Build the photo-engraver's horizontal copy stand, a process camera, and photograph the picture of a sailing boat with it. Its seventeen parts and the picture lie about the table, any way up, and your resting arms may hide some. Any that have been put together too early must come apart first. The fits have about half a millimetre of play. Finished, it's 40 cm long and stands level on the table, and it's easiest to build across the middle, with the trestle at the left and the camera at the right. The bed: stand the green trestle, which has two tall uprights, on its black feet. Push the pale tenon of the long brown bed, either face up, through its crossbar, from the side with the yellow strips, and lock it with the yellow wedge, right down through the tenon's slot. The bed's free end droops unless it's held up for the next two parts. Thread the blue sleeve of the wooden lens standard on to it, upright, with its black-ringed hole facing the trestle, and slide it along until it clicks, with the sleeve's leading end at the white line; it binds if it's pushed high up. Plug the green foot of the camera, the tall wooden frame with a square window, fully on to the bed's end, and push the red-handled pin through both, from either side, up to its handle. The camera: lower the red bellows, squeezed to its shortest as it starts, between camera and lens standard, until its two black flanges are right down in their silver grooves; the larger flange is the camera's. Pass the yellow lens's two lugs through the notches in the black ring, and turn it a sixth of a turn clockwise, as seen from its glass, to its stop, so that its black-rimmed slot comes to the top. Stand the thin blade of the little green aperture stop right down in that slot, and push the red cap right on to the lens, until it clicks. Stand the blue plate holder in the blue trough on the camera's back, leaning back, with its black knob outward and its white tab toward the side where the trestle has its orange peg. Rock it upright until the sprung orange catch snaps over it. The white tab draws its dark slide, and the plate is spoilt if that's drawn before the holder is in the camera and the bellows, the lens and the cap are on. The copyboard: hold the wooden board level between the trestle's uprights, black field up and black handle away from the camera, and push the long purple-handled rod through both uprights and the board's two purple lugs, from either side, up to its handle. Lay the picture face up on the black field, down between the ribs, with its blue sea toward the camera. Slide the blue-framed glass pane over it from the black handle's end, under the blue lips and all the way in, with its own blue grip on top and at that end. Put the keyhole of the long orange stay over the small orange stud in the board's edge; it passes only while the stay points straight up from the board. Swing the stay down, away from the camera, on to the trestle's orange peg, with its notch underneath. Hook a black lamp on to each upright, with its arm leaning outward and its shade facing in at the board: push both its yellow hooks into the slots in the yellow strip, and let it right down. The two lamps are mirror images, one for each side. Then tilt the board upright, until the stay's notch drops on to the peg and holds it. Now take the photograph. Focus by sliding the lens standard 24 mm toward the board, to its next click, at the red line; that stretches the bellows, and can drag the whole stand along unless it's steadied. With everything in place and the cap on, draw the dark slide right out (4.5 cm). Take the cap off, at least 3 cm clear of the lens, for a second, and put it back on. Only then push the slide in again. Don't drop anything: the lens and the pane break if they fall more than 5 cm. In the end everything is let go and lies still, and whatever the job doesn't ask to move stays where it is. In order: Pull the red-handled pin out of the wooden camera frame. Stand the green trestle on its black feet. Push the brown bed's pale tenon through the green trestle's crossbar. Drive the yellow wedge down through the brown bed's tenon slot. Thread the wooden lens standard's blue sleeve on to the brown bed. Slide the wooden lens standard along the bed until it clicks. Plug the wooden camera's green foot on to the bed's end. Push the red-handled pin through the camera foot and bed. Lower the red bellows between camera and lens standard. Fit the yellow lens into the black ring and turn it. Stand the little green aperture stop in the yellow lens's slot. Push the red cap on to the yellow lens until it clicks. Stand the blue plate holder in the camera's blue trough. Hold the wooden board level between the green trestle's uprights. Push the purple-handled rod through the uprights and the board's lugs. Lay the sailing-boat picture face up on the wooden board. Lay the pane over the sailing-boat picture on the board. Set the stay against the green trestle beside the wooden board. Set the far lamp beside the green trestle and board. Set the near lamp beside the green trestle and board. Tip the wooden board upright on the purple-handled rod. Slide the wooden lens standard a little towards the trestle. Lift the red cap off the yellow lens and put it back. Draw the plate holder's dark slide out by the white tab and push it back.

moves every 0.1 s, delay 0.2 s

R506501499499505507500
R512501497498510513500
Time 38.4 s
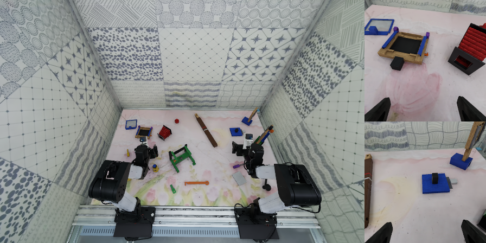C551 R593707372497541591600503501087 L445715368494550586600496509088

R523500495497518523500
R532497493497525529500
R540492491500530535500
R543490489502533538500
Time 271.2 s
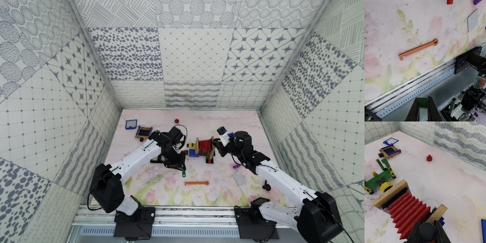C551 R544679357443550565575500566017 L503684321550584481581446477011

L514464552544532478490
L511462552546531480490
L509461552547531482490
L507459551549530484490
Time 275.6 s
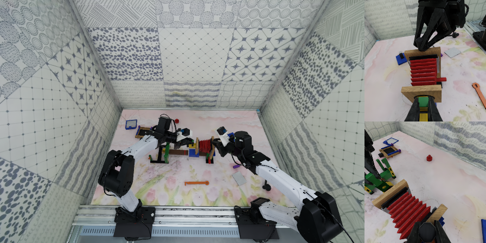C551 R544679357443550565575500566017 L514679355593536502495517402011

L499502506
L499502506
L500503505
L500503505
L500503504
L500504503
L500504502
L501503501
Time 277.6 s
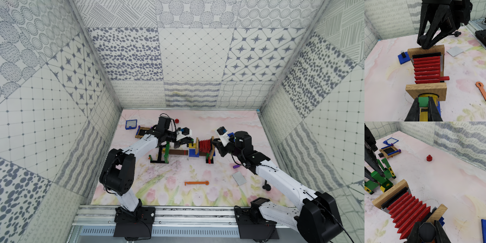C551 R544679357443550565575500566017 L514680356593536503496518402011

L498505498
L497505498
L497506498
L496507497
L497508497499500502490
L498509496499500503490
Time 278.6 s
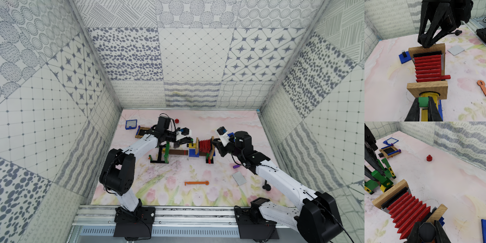C551 R544679357443550565575500566017 L513681357593537503495519402011

L501508497498499506490
L501509496498499506490
L501509494498499507490
L501509493498499507490
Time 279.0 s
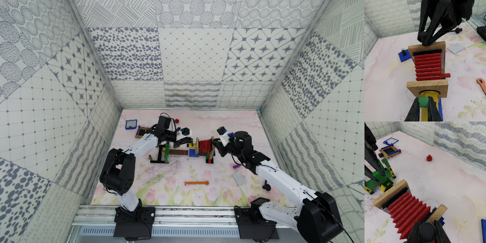C551 R544679357443550565575500566017 L514681357592540503495520402011

L501508493498500507490
L501506493498500506490
L500505494499500504490
L500505494499500503490
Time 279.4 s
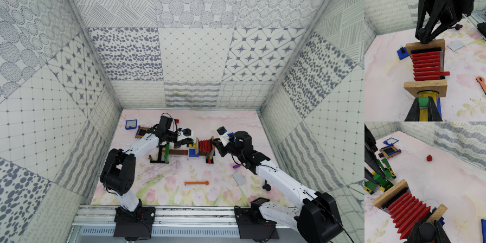C551 R544679357443550565575500566017 L514682356590543503494519402011

L500504494
L500504494
L500504494
L500504494
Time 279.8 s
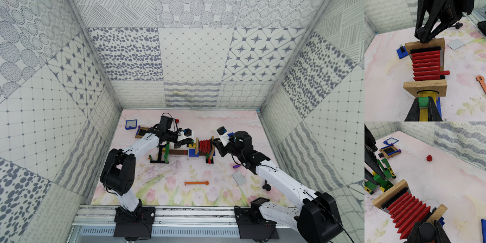C551 R544679357443550565575500566017 L514682356590544504494519402011

L500504494
L499504495
L499504495
L499503495
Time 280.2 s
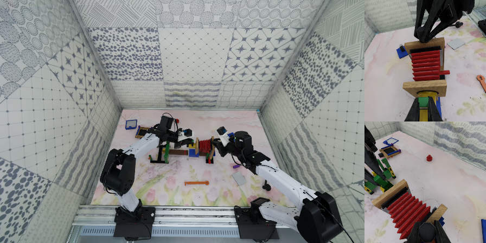C551 R544679357443550565575500566017 L514682356589545504494520402011

L499503496
L499503498
hold
hold
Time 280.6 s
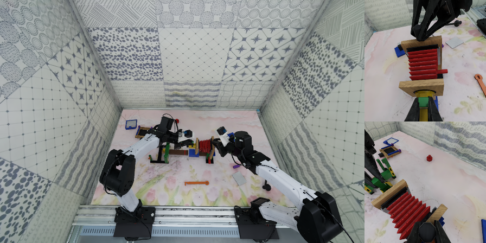C551 R544679357443550565575500566017 L514683355589546503494519402011

hold
L500501499497500500490
L500503497494500501490
L500504497492500502490
L500504499491500502490
L501504500489500503490
L502505502488500503490
L502506503489499502490
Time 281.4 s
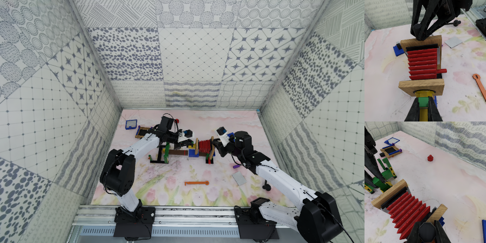C551 R544679357442550564574500567017 L514683354588548502494515401011

L502507504491499501490
L502507504493500501490
L502506504495500500490
L502506503496500500490
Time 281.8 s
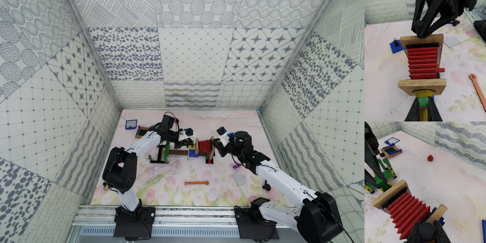C551 R544679357442550564574500567017 L514684355587550499494509401011

L501508502497500499490
L501508502497500499490
L501508502497500499490
L501508502497500499490
L501508502497500499490
L502506501497500499490
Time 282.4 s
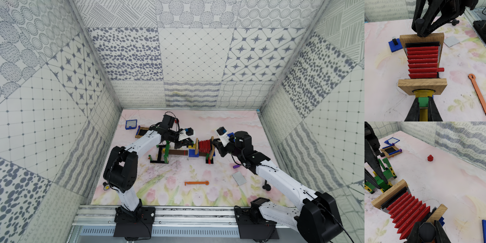C551 R544679357442550564574500567017 L514685355586550498494508401011

L502503500
hold
hold
hold
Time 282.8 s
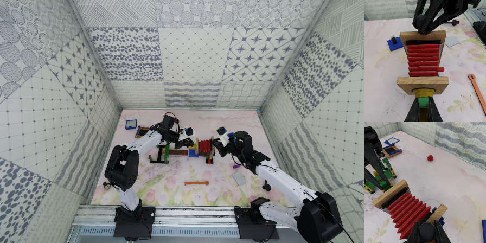C551 R544679357442550564574500567017 L515686356587550497494505400011

L500500500
L500499500
hold
L499499500
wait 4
L499499500500500500514
L499499500500500500512
L500499500500500500510
L500496501
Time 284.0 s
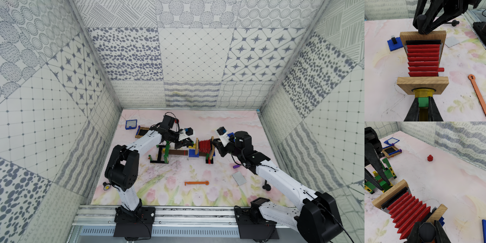C551 R544679357442550564575500567017 L514687355587550497494504400022

L501495501
L500495502
L492494499500500500500
L484492496499501502500
L474487509498495505500
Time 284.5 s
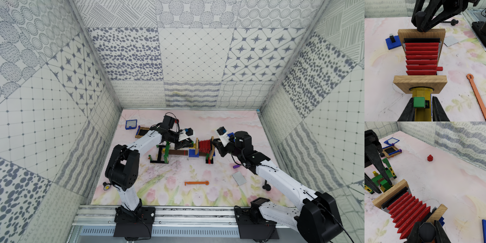C551 R544679357442550564575500567017 L514687355586550496494503400022

L466480525497489508500
L473481553498478511500
L482488573499470514500
L486512579496466515532
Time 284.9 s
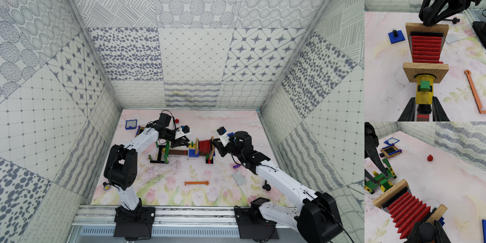C551 R544679357442550564575500567017 L507682361584554502502501400022

L483530579494463514532
L477539575495460512517
L473537576497458511500
L468531578500456508500
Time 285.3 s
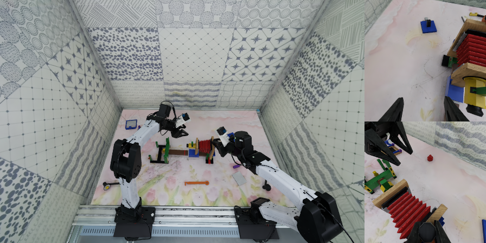C551 R544679357442550564575500567017 L505690381573566521530496405054

L466527581503454506500
L462526579505453504500
L460525577506452503500
L462520568507457501500
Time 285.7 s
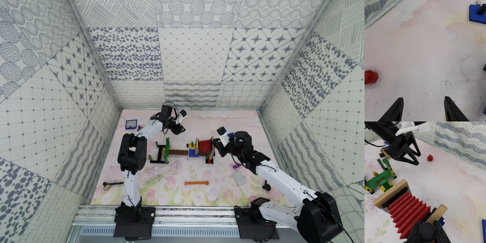C551 R544679357442550564575500567017 L498704399554573541564496423054

L464515559508461500500
L471508545508471500500
L478502535507479500500
L485495527507486500500
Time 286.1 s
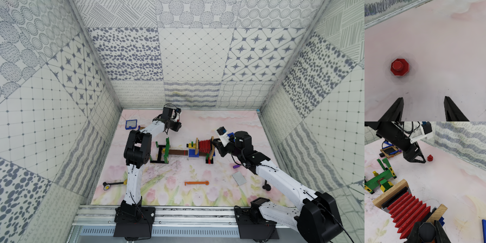C551 R544679357442550564575500567017 L490715413535575556586498449054

L489491522507490500500
L491489518507492500500
L491490516506493500500
L492491515506494501500
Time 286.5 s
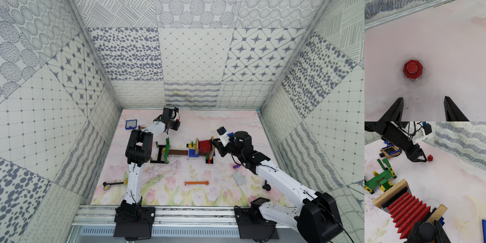C551 R544679357442550564575500567017 L489716416531574560589498455054

L492491514505495501500
L493492513505496501500
L495495509503497500500
L497499504
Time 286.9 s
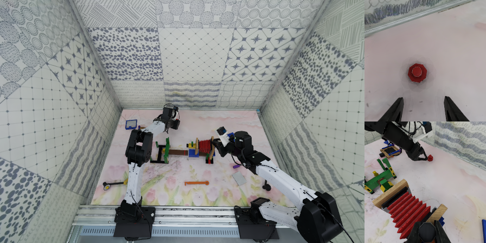C551 R544679357442550564575500567017 L488714418529572563591500458054

hold
hold
hold
hold
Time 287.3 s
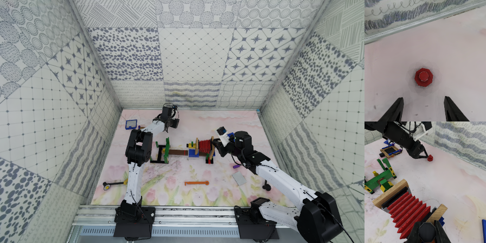C551 R544679357442550564575500567017 L487714420528571565591501460054

hold
L502501498500506500500
L503502497499512501500
L501501498499517500500
L498502498499520500500
L496502497499517500500
L497504496499512501500
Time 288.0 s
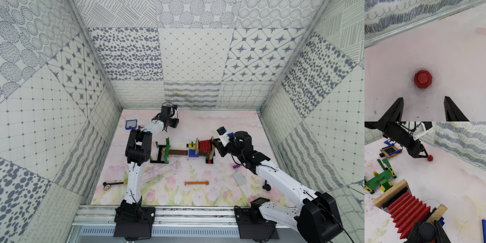C551 R544679357442550564575500567017 L486713421534570563587501451054

L501504495498509501500
L504504495498507500500
L504503495498506500500
L503503494498504500500
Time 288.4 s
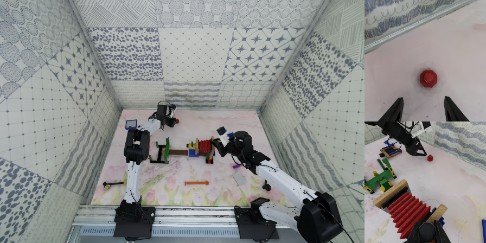C551 R544679357442550564575500567017 L484713422538570560584501445054

L502504494498503500500
L502504495498503500500
L502504495498503500500
L501503495498503500500
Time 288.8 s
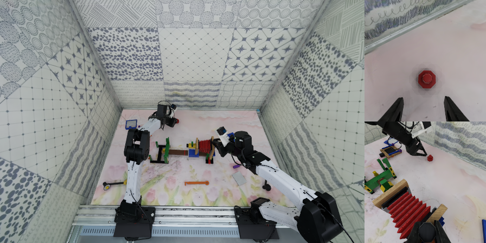C551 R544679357442550564575500567017 L484713422539570560583501444054

L501503496
L500502498
hold
hold
